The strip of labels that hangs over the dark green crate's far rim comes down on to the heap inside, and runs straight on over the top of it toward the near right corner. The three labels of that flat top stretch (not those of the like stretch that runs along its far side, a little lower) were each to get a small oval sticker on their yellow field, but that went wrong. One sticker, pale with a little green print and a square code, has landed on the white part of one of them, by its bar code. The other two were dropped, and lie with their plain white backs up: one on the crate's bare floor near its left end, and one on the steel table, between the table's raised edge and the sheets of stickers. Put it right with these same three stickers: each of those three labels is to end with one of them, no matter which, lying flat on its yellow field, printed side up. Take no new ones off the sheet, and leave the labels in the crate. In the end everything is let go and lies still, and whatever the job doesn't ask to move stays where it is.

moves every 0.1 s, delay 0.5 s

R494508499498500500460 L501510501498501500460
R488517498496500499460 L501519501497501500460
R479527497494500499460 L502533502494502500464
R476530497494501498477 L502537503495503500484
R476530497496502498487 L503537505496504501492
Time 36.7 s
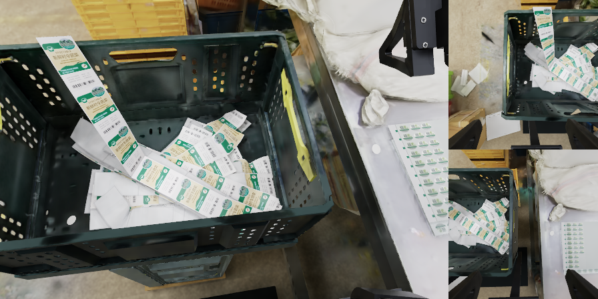C565 R558567313495588547599499512092 L422569293494590544599501512092

R485518499499504498500 L503524506499503502500
R486517499499505498500 L503523507499504502500
R484518500499505498500 L503526507499504502500
R478527497497503497500 L503536506496504501500
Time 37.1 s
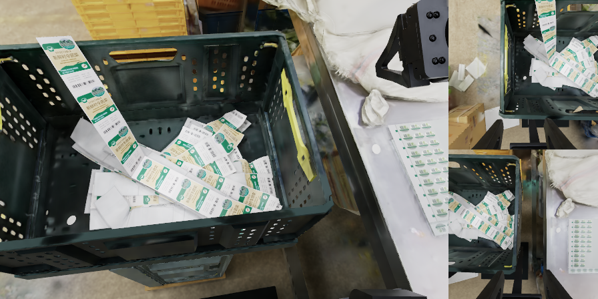C565 R551577312493592538599500517032 L422580292496593536599500511038

R484522498497504498500 L502528505497504501500
R484523500497504498500 L502528507497504502500
R483526502496505498500 L502533508496505501500
R477535500493503497500 L504542507493506501500
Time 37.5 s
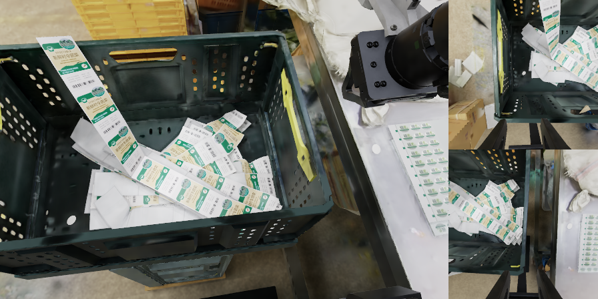C565 R545584311494594533598500517031 L423589293497595531600500509038

R483528500494503497500 L503534506494505501500
R484528500495504497500 L503534506495505501500
R483529499496504497500 L502535506495505501500
R479536497494503497500 L503543505493506501500
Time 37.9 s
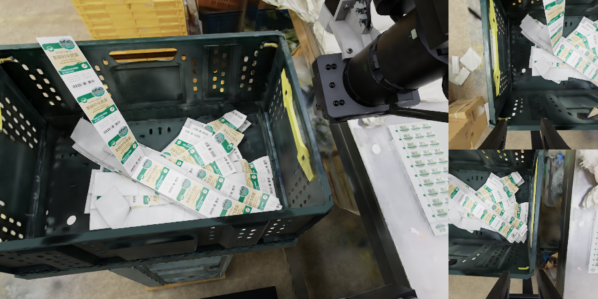C565 R539592309496596528598499518031 L424599293497596527600501508038

R484529498494503497500 L503535504494505501500
R490531499495503497500 L503534504495506501500
R494534498495503497500 L503535505495506501500
R495542494492502497500 L504544504493506500500
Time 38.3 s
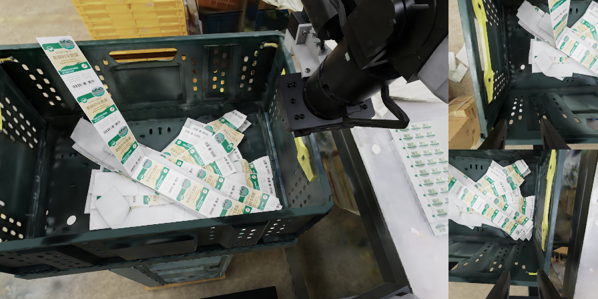C565 R531603308497598521598499519031 L425612294499598519600501505038

R496533495494502497500 L504535502493505500500
R497533495494502498500 L503534501494505500500
R498534494494501498500 L501534502495505501500
R499543492492501498500 L502543500493506500500
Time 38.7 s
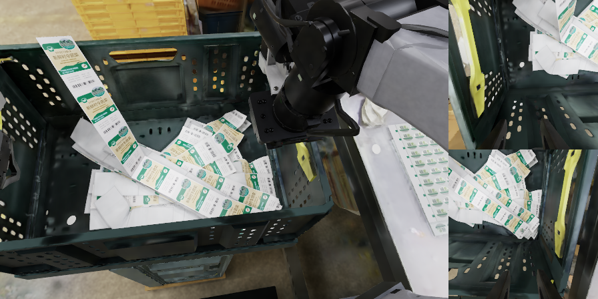C565 R526612308499599515598498519031 L425622295499599513600501502038

R499536492492501498500 L502537498493506500500
R498535492493500499500 L501536498495505500500
R498536493493500499500 L500536499497505500500
R498544490491500499500 L500543497496504500500
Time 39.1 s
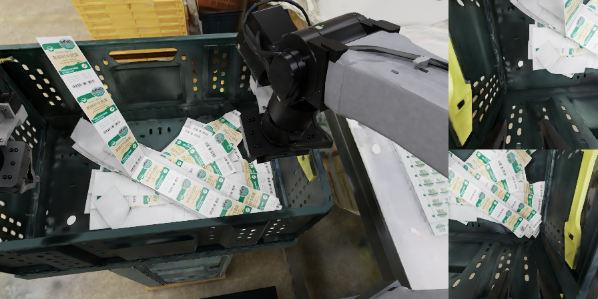C565 R525624306502600508598496519031 L426634296500600507600500500038

R499536490491500499500 L500536496496504500500
R499536490492500499500 L499536497498503500500
R498536491492499500500 L498537499499503501500
R499544488490499499500 L498545497499503501500
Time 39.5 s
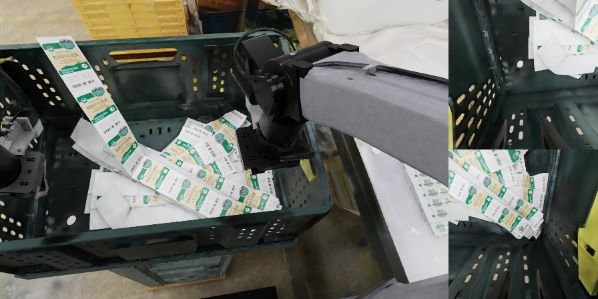C565 R526636305505600502598495519031 L426646297500600503600500497038

R500536487491499499500 L498537495498503500500
R502535487493499499500 L498536496
R503536487494499500500 L497537500
R504543484494499500500 L497544498
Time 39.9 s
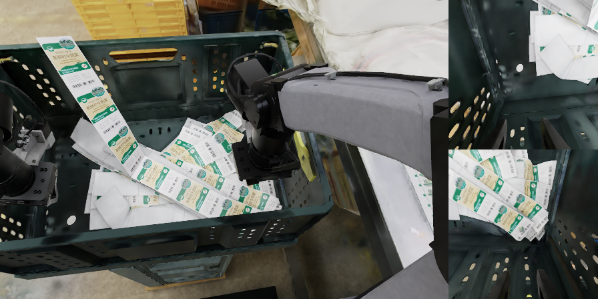C565 R526648304506600496598495519031 L425657297500600501600500496038

R504535484494499500500 L498536494
R504531486496499500500 L497533494
R502527490 L496528496
R503528489497499500500 L496529495
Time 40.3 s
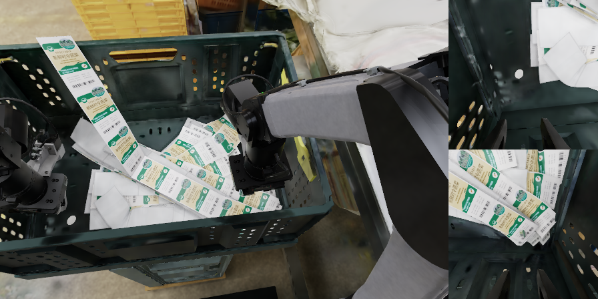C565 R526659301507599490598495519031 L425669297500600501600500495038

R505526486496499500500 L497526494
R504521488496499500500 L497522495
R503517489496498500500 L497518497
R503512490496498500500 L497512497
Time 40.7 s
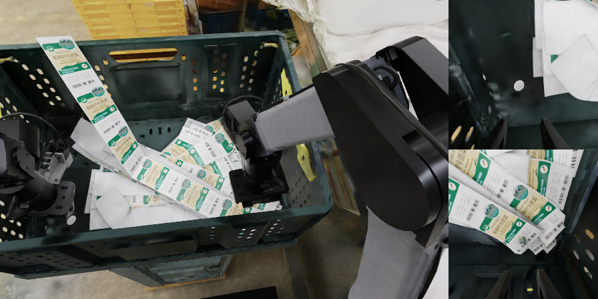C565 R527669298508599488598495519031 L425678297500600500600500494038

R503511488496499500500 L498510498
R504511487495499499500 L498510498
R505512486495499499500 L498512497
R505512485494499499500 L498513496
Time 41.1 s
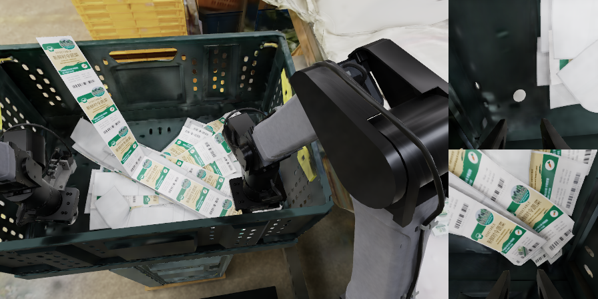C565 R527677297507599488598495519031 L424686296500600500600500494038

R505512485495499499500 L498512497
R504509486495499499500 L498509497
R504506486495499499500 L498506497
R504504487494499499500 L498505497
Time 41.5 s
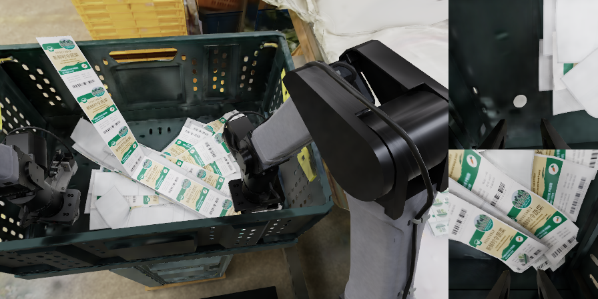C565 R527679297507599489598495520031 L424689296500600501600500494038

R504503487494499499500 L498504496
R504503487494499498500 L498504495
R504503487494499498500 L498504495
R504503487494499499500 L499504495
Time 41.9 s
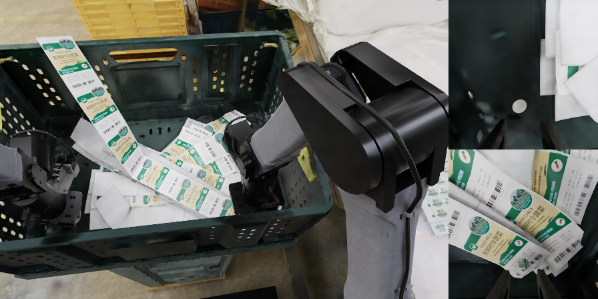C565 R528681297507599490598496519031 L424691296500600501600500494038

R503501490495499499500 L500503495
R503499492496499499500 L501501495
R503499494 L501500496
R502499496 L501500496
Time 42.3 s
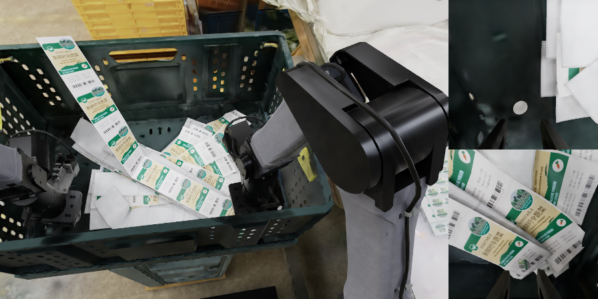C565 R528682296507599489598496519031 L424691296500600501600500493038

L501500496
L501500497
L501500498
hold
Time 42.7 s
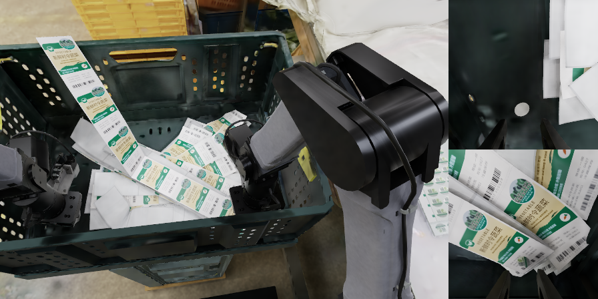C565 R528682294507599485598496521031 L424692296500600500600500492038

hold
hold
hold
R500504499 L499503502
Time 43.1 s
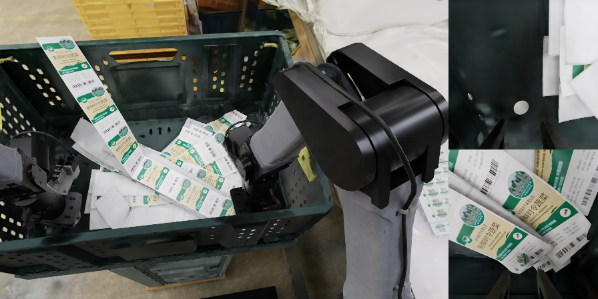C565 R529682293508598484598496521031 L424692295500600499600500492038

R501507497 L498505503
R501509496 L497507503
R500510497 L497507503
R499511500 L498507502
R497510502503500501500 L498506503
R497509503503500501500 L499506504
R497508504504500501500 L498505505
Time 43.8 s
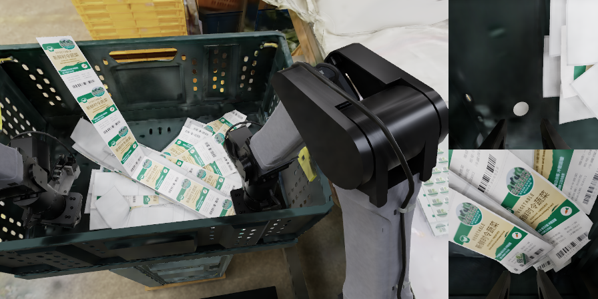C565 R529683292509598482598495521031 L424693295500600498600500493038

R497507505504501502500 L498504506
R497505505503501501500 L498502507503500501500
R497503504503501501500 L498501508504500501500
R497502504503501501500 L497501508504500501500
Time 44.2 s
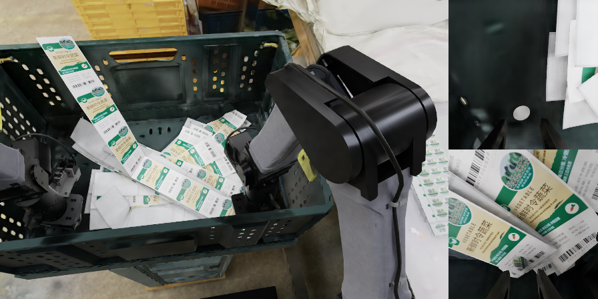C565 R530686291509598482598495521031 L423695294501600497600499493038

R497502504503501501500 L497501508504500501500
R497502504503500501500 L498500506
R498502503 L499500504
R499501502 L500500502
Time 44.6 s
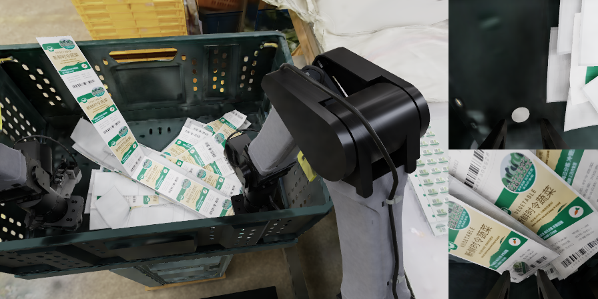C565 R530687291509598482598495521031 L424696294501600496600499493038

hold
hold
hold
L501500498
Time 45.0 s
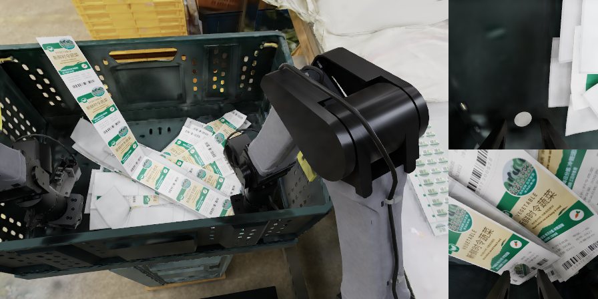C565 R529687291508598484598495521031 L423696296500600499600500493038

L501500498
L501500498
L501500498
L501500498
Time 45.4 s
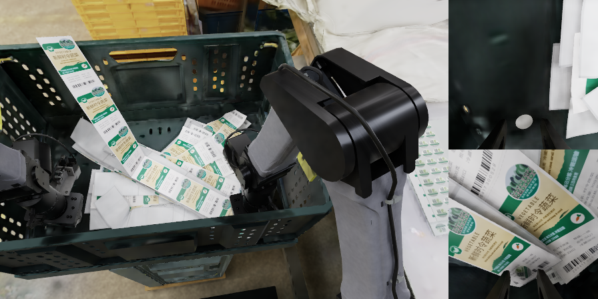C565 R529687292508599485598496521031 L423696296500600500600500493038

L501500498
L501500498
L501500498
L500500498
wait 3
R500502499499500500495 L501503498499500500495
R501504498499500500495 L501506497498500500495
R501506498498500499495 L501508496497500500495
R500507499498500499495 L501510497497500500495
R500506500499500499495 L500507500498500500495
R499506500499500500495 L499507500498500500495
R498506500499500501495 L498506500499500501495
R497506500499500501495 L498506500499500501495
R496506500499500501495 L497506500499500502495
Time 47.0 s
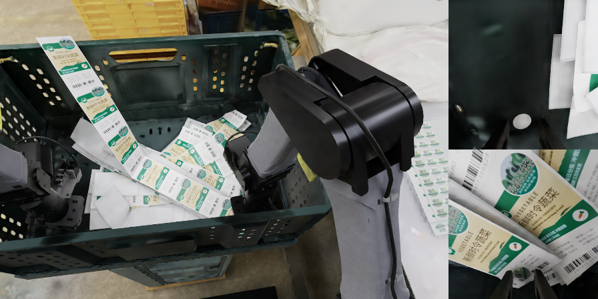C565 R530688291509598484598495521023 L423697295501600498600499493031

R496506500498500502495 L496506500499500502495
R495506500498500502495 L496506500499500502495
R494506500498500503495 L496506500499500502495
R494506499499500503495 L496506500499500502495
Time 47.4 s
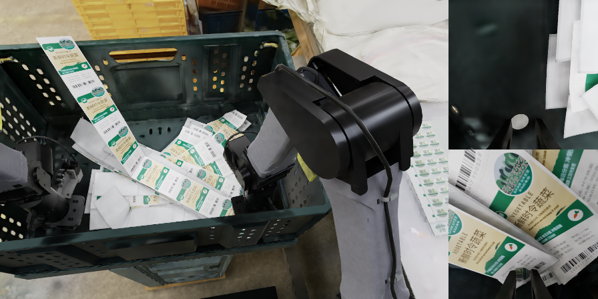C565 R531688291511598484597493521016 L424697295503600497600497493025

R494506500499500503495 L496506500499500502495
R494506499499500503507 L496506500499500503495
R494506499499500503500 L496506501499500503495
R494506499499500503500 L496506500499500503495
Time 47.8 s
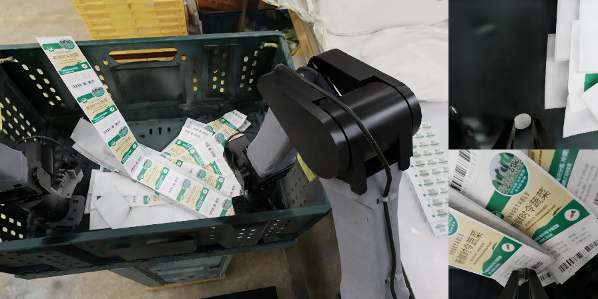C565 R531688291512598484597492521013 L424697295503600497600497493019

R494506499499500503500 L496506500499500503495
R494500500499501503490 L496501500499500503485
R494494500499501503490 L496496500
R494484501499500503490 L497487500
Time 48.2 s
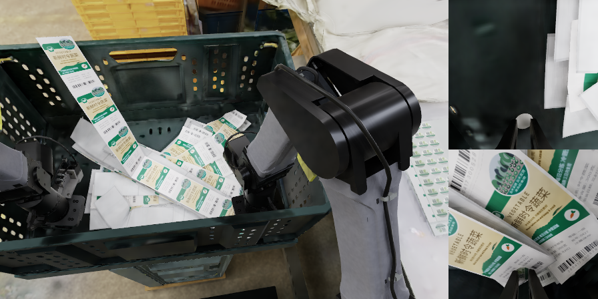C565 R531688291512598484597492521013 L424697295503600497600497493015

R493475502498500503490 L497478500
R484474507499500503490 L498468501
R476477513 L500460506
R467487519 L502456513
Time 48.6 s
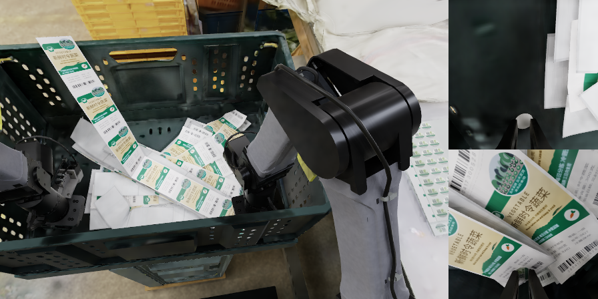C565 R531688291512598484597492521013 L424697295503600497600497493015

R464492523 L504459513
R471496519 L506467508
R485502507497502500490 L507470506
R495505499496502499490 L506471507
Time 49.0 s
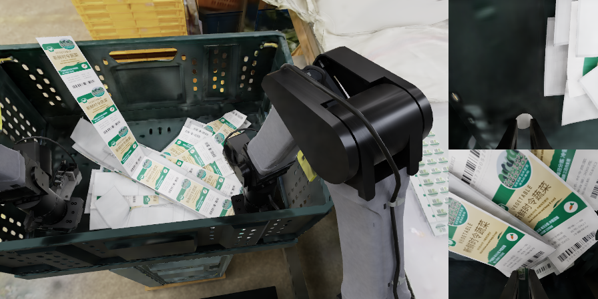C565 R529685291511598481597493522013 L424692293501600495600498493015

R498505499497502499490 L506471511
R496504502 L505472513
R493502505 L504475514503498501490
R493502506 L502476515503498501490
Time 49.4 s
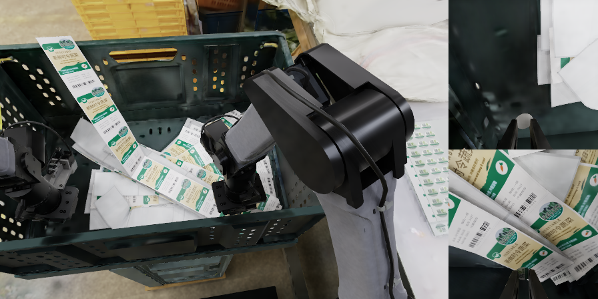C565 R519684298508599486597495522013 L424685295501600496600499492015

R493502507 L502477516503498501490
R494503507 L503476516503498501490
R494504507 L503476517504498501490
R493503508 L503477516504498501490
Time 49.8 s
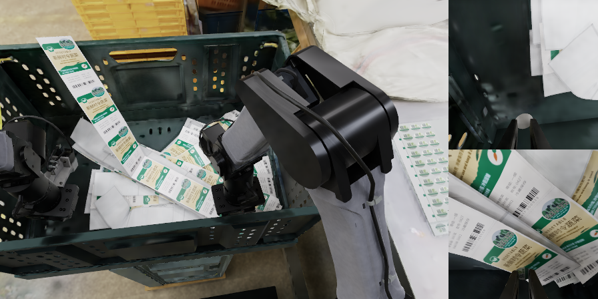C565 R520686296510598482598494521013 L426680295501600493600498492015

R492501509 L502480515504498501490
R491499511502500503490 L501483514504498501490
R491499511502500503490 L501484514504498501490
R491499510502500503490 L501484515504498501490
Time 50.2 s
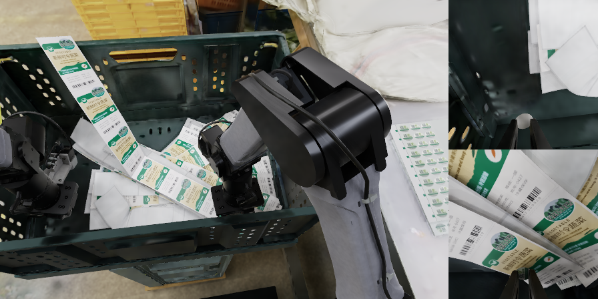C565 R520688296511598481598493521013 L427678295501600493600498492015

R492499510502500502490 L501484515504498501490
R494499508 L501486514504499501490
R497500505 L500491509
R499500501 L500497502
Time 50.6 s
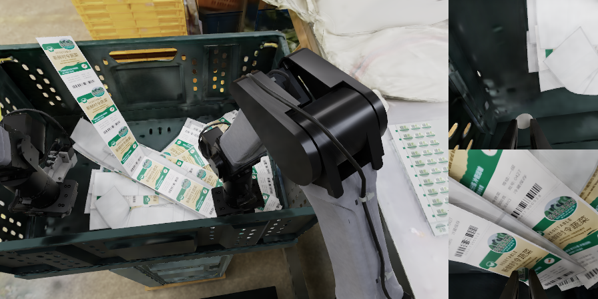C565 R520688295511597481598493521013 L427677295501600493600498492015

L500501498
L500501498
hold
hold
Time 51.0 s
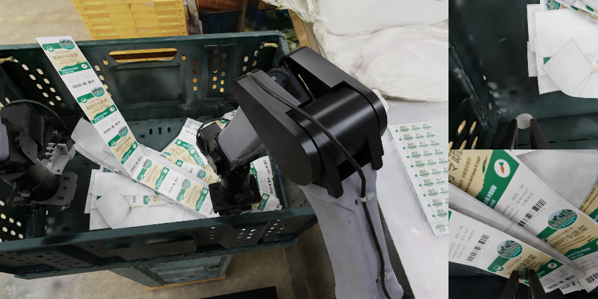C565 R518688298509598483598495521013 L427673300500600497600499493015

hold
hold
R501500499500500500538 L502498500500499500490
R501500499500500500538 L504495501501499499490
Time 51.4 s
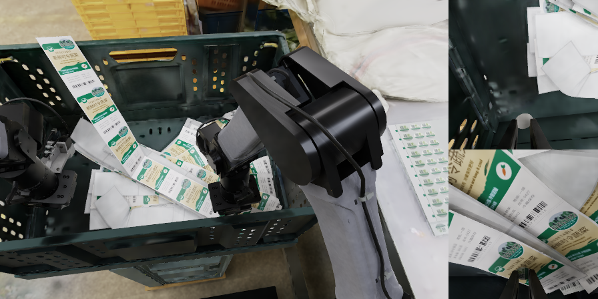C565 R518688298509598483598495521013 L427672299500600496600499493015

R501497499500500500527 L510486502504496497490
R501495499 L515478503507494495490
R500483500 L520472503510492492490
R498472501500500501500 L525471501511490489490
R495461504502500507500 L527473501511489486490
R491453509505500513500 L528474503512488485490
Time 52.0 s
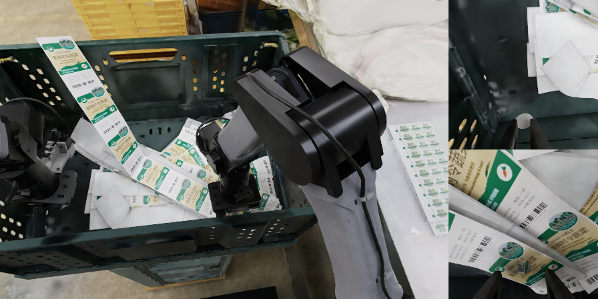C565 R518688298509598483598495521049 L427672300500600497600500494015

R490452509508499519500 L528473506513489483490
R492455507508498522500 L529473507514489482490
R492459509510497524500 L529471510514490482490
R487459514512496526500 L529471511515491481490
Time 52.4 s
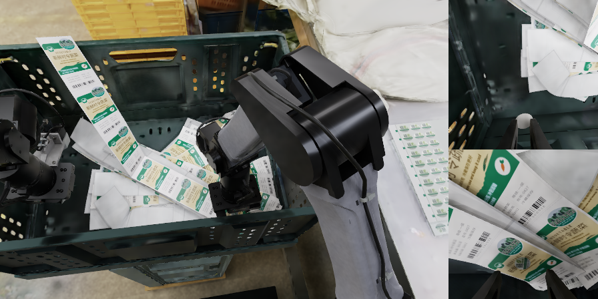C565 R517685298508598482598495521049 L432662300505600508600495503015

R484457516515494527500 L529470513515492480490
R483456516516493528500 L529469512514492479490
R484455515517493528500 L530468512514493479490
R485454516518492528500 L530467512514494478490
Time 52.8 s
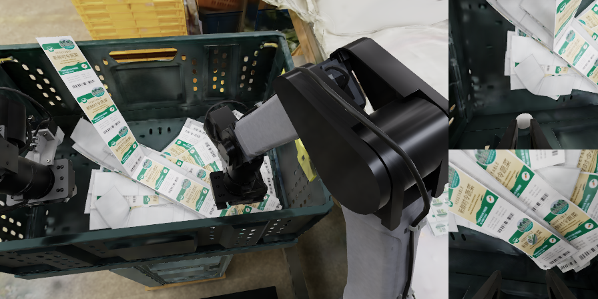C565 R515673299494599487598509520050 L437654300515597518598483512015

R485453515519491528500 L530467509513495478490
R484452516521490528500 L530467508513496477490
R484451515522489527500 L531467505513498476490
R484450514523489527500 L531466502513499476490
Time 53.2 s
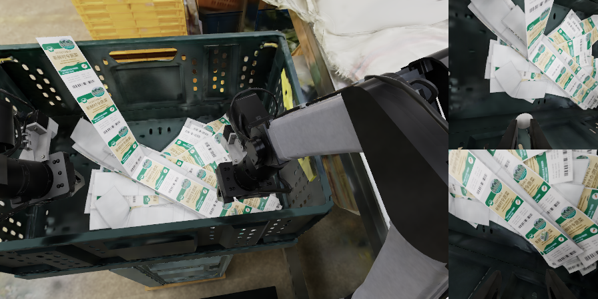C565 R513661301469595497592531523050 L445644302528590532592465519015

R485449515524488526500 L531465500513500476490
R486448514524488526500 L531463500513501476490
R486447514525487525500 L531462500512503475490
R486446512526487525500 L531462499511504475490
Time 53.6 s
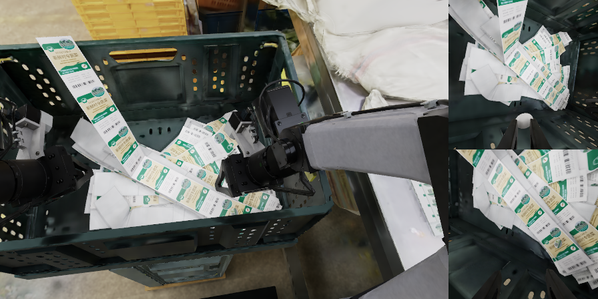C565 R510650303448585506582548533050 L451635302541581542582447522015

R487446509527487524500 L531462498511505475490
R488445506528487524500 L532462496511507475490
R490445501529486523500 L531460496510508475490
R491444496530486523500 L530459496510509476490
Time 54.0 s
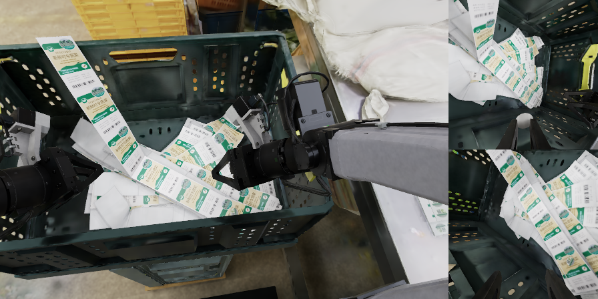C565 R507638306430571513567558546050 L458627300554568549569430520015

R492444491531485522500 L530458495510511476490
R493444488532485521500 L530458493509512477490
R494444488533485520500 L529458492508514477490
R495445486533486519500 L529458490508515478490
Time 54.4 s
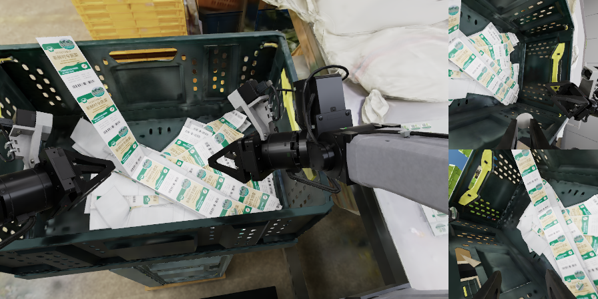C565 R504628308418556516553561559050 L465620298566555551555418517015

R496445485533486518500 L528458488508516479490
R496446484534486517500 L528459486508517480490
R495448481534485516500 L528461482507519481490
R494452478534485516500 L528464479507520483490
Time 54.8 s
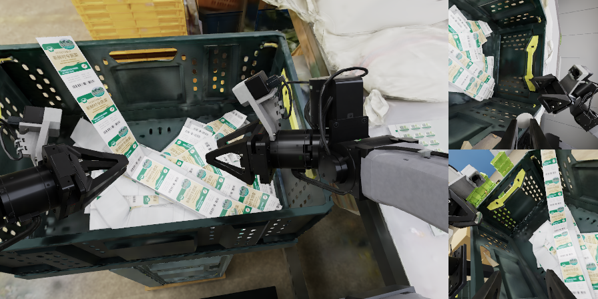C565 R502615305407535515533555577050 L473610296580536548535407512015

R493461476531487513500 L524472479506518486490
R493468476528489511500 L519479481505516489490
R493472478524491509500 L513483484505513492490
R495475482521493508500 L510486487505511494490
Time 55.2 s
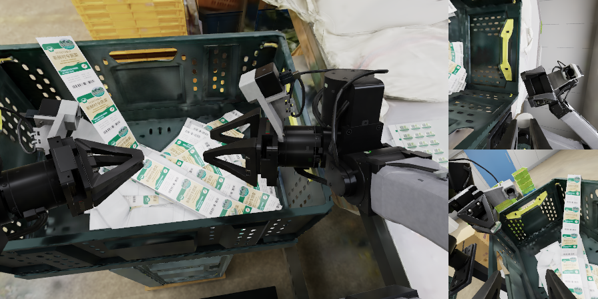C565 R500603301402518510516540590050 L481600294590519539517402508015

R497478484518494507500 L509489487506510496490
R498481487516496506500 L507494489505508497490
R499483487514496505500 L506496489505507498490
R498485486514496505500 L506497490504507498490
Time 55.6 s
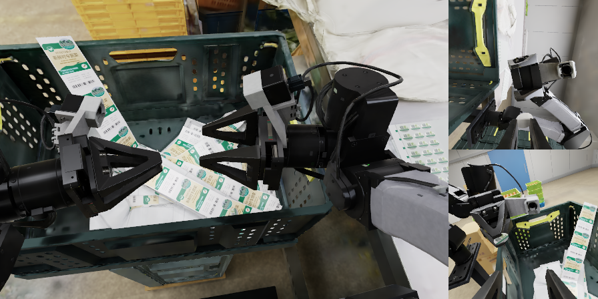C565 R497597296400508502504523597050 L487594290596508527506400507014

R498485485514496505500 L506498490504507498490
R499486486513496505500 L505499490504507498490
R500487489511497504500 L504500492504505499490
R501489491510498503500 L503500492505504499490
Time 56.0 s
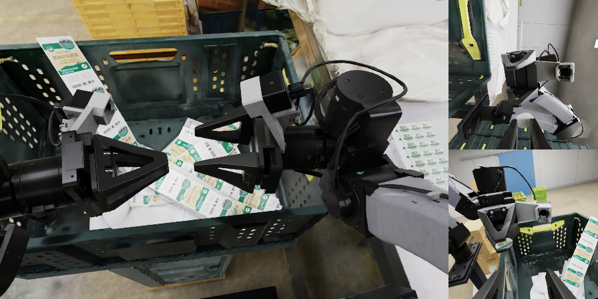C565 R496594294400504499499515599050 L489591288598504522503400506014

R502491492508499503500 L502500493505504499490
R502491492508499503500 L501501494505504499490
R502491493508499503500 L501501494505503500490
R502491494507499502500 L501502494505503500490
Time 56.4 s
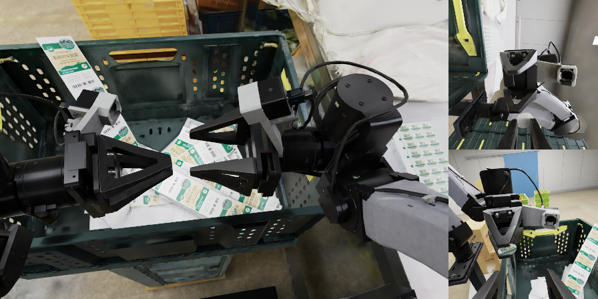C565 R495592292400502496496509600050 L491590287598502519501400507014

R501492496506500502500 L501501495505503500490
R501496498504500501500 L501499497505502500490
L501499498504501500490
L500498499
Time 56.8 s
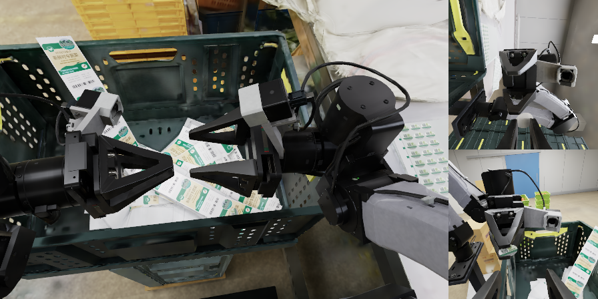C565 R495592291400502495495507600050 L491590287598502518500400506014

hold
hold
hold
hold
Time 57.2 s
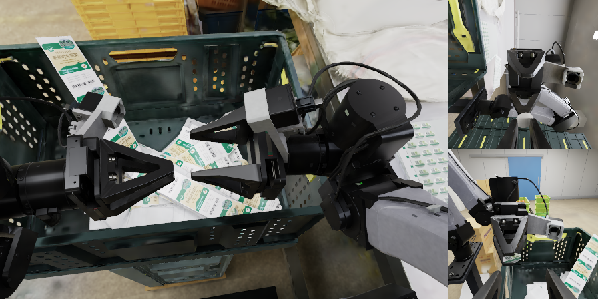C565 R495589290400500495495501600050 L491590286599501516500400504014

hold
hold
hold
hold
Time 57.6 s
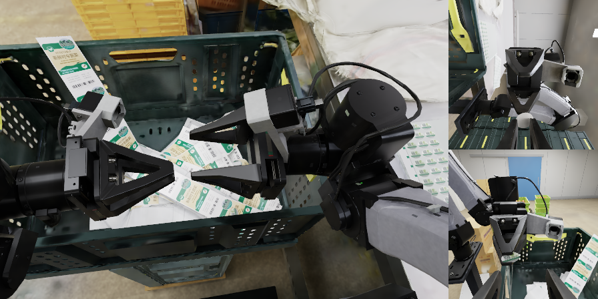C565 R495589290400500495495501600050 L491590285599501515500400502014

hold
hold
hold
hold
R497501498499499500500 L500500501499500500508
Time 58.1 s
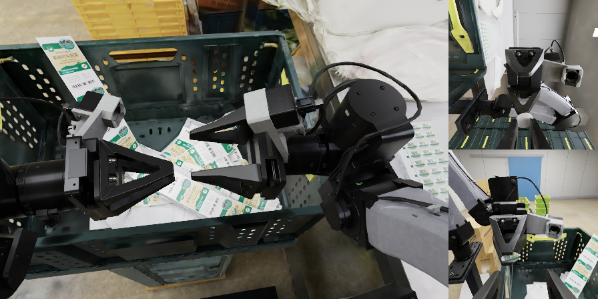C565 R495589290400500495495501600050 L491590285599501515500400502014

R493501495499497500500
R490500493499496500500
R490499493499496500500
R491497495500497500500
R493497497
R492497498500498500500
R491496498500498500500
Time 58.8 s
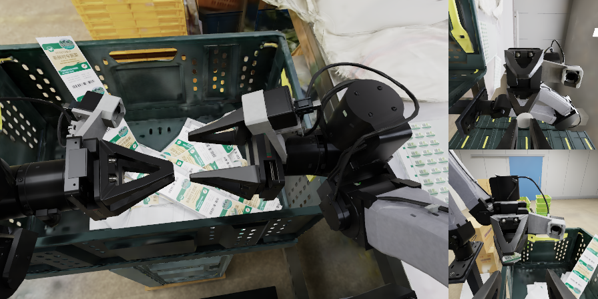C565 R494590289400500492492502600050 L491590285599501515500400502015

R491496498500498500500
R493495501
R495495504
R496494506
